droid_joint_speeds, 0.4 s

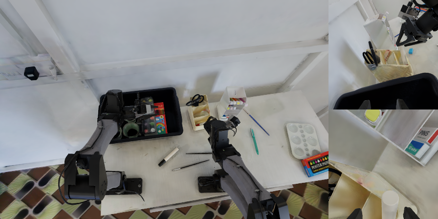R joints 10 48 14 2 17 60, 281 -225 99, 84 -15 -52, -50 -57 -65, 46. L joints -3 77 45 -8 73 63, 287 57 214, 17 -96 -21, -92 -8 -39, 29. Camera -89 15 900, 49 0 -87, -2 -100 -2

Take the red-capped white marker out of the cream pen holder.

[-0.03, 0.22, -0.01, 0.23, -0.01, -0.02, 0.50, 0.00, 0.00, 0.00, 0.00, 0.00, 0.00, 0.68]
